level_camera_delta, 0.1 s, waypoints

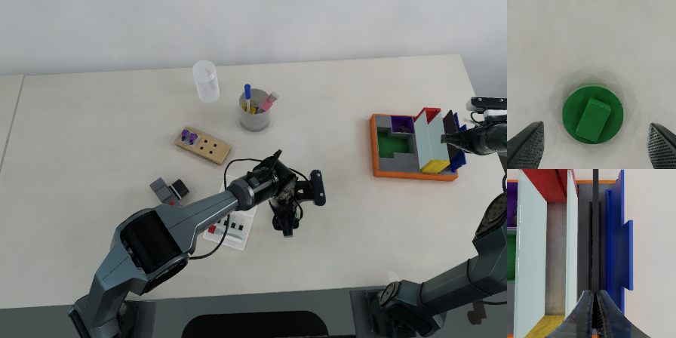R 508 740 380, 2 92 39, 100 1 -7, 4. L 76 803 231, 17 98 1, 5 0 -100, 76. Camera 860, -1 92 39, 100 1 0

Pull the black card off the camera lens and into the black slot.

R501500501504501500496 L500500500500500500501
